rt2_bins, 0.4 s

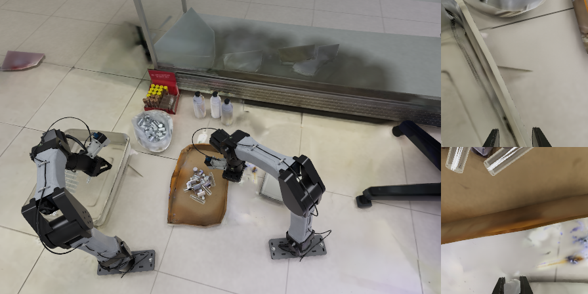R 261 -106 99, -1 -2 -100, 92 -39 -1, 14. L 325 375 164, 32 -38 -87, -58 -80 15, 29. Camera -143 -40 989, 52 -2 -85, -8 -100 -2

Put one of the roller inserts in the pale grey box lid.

0 130 80 129 127 128 110 255 128 128 128 128 128 128 175
